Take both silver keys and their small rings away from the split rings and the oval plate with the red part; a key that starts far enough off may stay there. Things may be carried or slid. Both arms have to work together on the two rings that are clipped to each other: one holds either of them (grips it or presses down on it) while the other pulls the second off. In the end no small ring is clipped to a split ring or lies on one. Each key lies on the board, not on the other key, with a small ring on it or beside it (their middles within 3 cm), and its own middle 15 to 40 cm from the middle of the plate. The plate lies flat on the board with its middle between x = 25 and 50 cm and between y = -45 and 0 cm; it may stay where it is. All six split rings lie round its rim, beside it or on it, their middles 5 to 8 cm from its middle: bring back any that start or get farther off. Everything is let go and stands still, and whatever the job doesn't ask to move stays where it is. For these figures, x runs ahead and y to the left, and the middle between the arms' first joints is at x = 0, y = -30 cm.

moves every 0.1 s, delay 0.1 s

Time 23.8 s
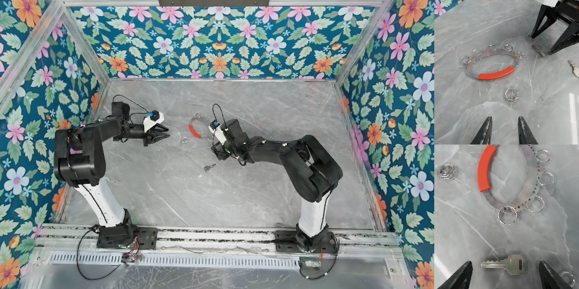C561 R499717369457577548574499567067 L449704375584548525530499404026

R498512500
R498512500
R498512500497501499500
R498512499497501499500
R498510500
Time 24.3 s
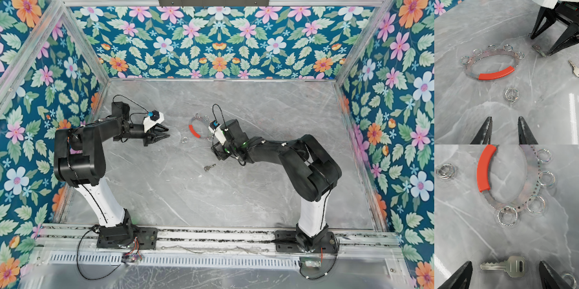C561 R499718369458577548574499567067 L449704375584548525530499404026

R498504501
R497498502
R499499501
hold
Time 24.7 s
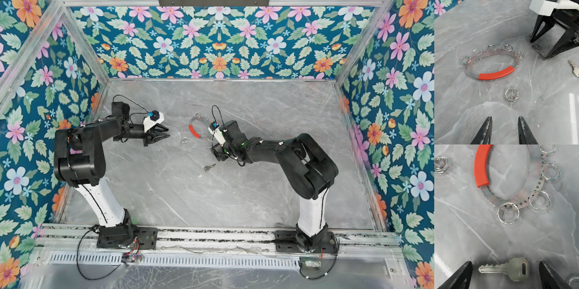C561 R498720369458578547575500566067 L449704375584548525530499404026

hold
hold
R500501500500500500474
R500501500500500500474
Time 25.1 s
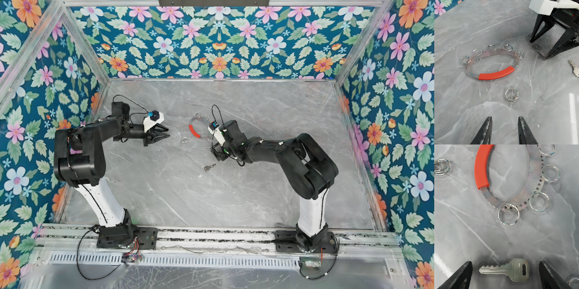C561 R498720369458578547575500566056 L449704375584548525530499404026

R500500500500500500486
R502502498
R501502498
R501502498
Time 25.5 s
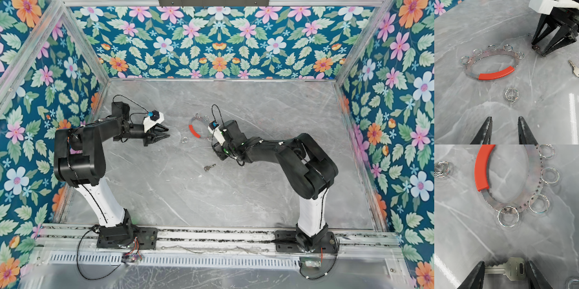C561 R498720370458577547575500566042 L449704375584548525530499404026

R500495500
R499488501
R499483502
R498478502
R509477504
R519475506
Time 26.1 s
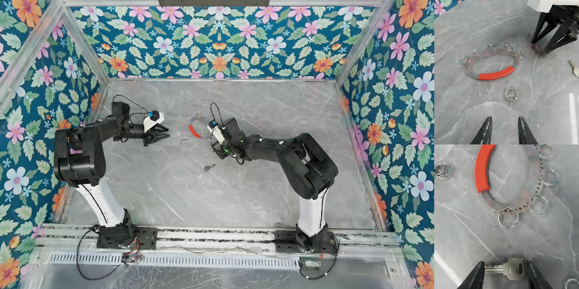C561 R498719370459579546575500566042 L449704375584548525530499404026

R531476510
R537480512503499501500
R531488506
R524497500501496500500
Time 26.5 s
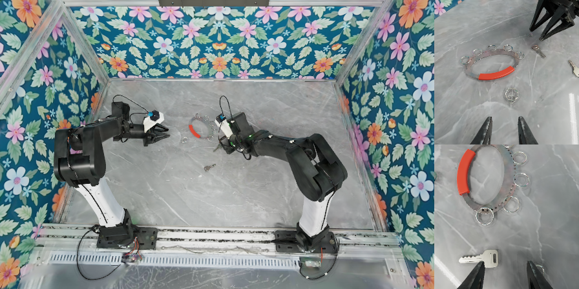C561 R508714375461578548578500563042 L449704375584548525530499404026

R518499498501496500500
R517498499501496501500
R515495502502496502500
R512492503503497502500
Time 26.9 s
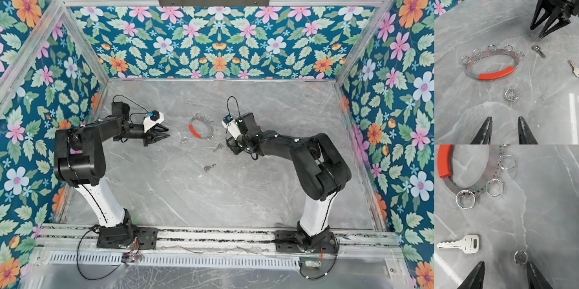C561 R513717374462580546577500564042 L449704375584548525530499404026

R506493502504497502500
R502495500504496503500
R502496501504497503500
R503498501504497502500
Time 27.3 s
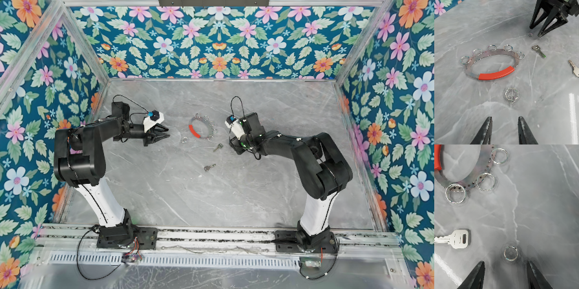C561 R515719374461580546576501565042 L449704375584548525530499404026

R503500502503498502500
R502499502503498502500
R502499501502498502500
R502500500502498501500
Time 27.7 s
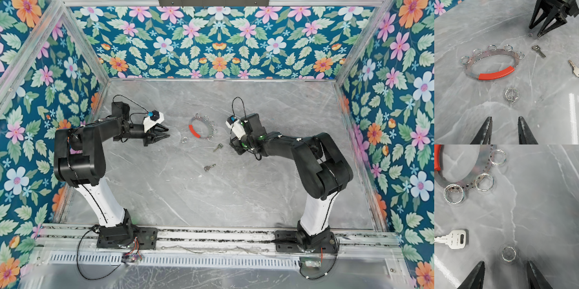C561 R516718375460579547576500565042 L449704375584548525530499404026

R502500499
R502501499
R502500499
R502500499
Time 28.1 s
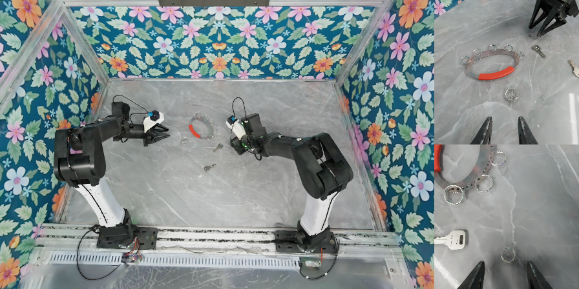C561 R516719375460578547576500565042 L449704375584548525530499404026

hold
R500498500
R499497500
R500497500
